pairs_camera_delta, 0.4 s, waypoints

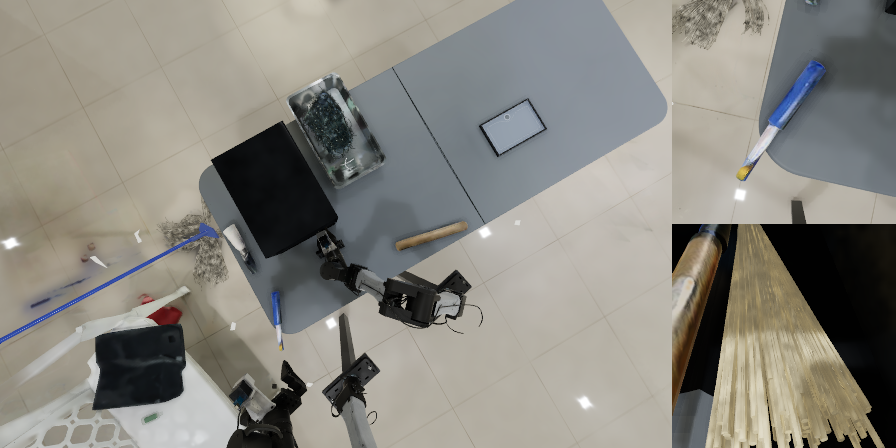R -53 24 944, -41 -83 37, 90 -44 1, 27. L -159 382 620, -33 -30 89, 74 -67 5, 95. Camera 960, 1 -5 -100

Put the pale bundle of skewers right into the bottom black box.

R: position x=-4 y=-2 z=-1 rotation rx=+0.1 ry=-0.7 rz=-0.7 grip=-1 | L: position x=+0 y=+0 z=+0
